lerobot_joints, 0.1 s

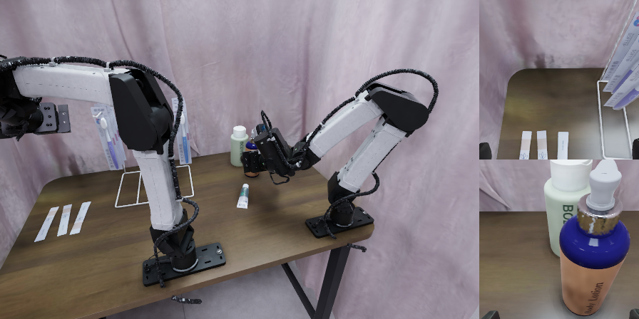R joints 57 68 20 16 48 28, 262 -57 117, 93 7 -35, 6 -100 -4, 84. L joints 63 91 96 -60 47 49, 279 507 300, 83 1 -56, 0 -100 -2, 94. Camera -458 237 559, 82 -27 -50, -32 -95 0
{"right_j1.pos": 57.3, "right_j2.pos": 68.4, "right_j3.pos": 20.1, "right_j4.pos": 16.4, "right_j5.pos": 48.3, "right_j6.pos": 27.6, "right_grip.pos": 90, "left_j1.pos": 63.3, "left_j2.pos": 91.3, "left_j3.pos": 95.5, "left_j4.pos": -59.6, "left_j5.pos": 47.3, "left_j6.pos": 48.5, "left_grip.pos": 100}

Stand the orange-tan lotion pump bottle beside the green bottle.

{"right_j1.pos": 56.9, "right_j2.pos": 66.9, "right_j3.pos": 19.4, "right_j4.pos": 19.5, "right_j5.pos": 50.9, "right_j6.pos": 27.1, "right_grip.pos": 89, "left_j1.pos": 63.3, "left_j2.pos": 91.3, "left_j3.pos": 95.5, "left_j4.pos": -59.6, "left_j5.pos": 47.3, "left_j6.pos": 48.5, "left_grip.pos": 100}
